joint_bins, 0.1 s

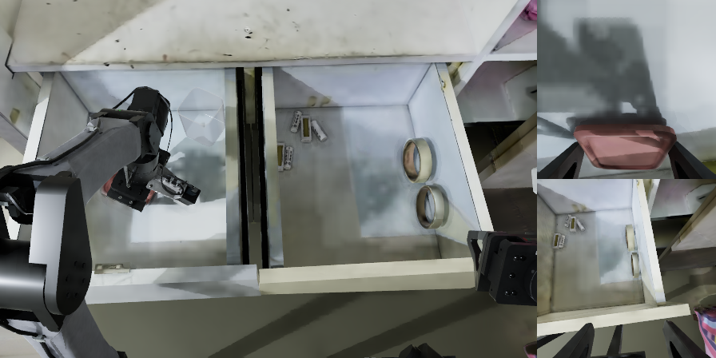R joints -43 47 74 -82 -23 -31, 169 -292 292, 65 -7 -76, -8 -100 2, 65. L joints -6 113 74 -47 -16 104, 367 241 22, 9 28 -96, -94 35 2, 79. Camera 53 1 728, 42 -3 -91, -2 -100 2

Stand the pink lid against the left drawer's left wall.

128 128 128 128 128 128 183 128 123 131 124 126 115 107
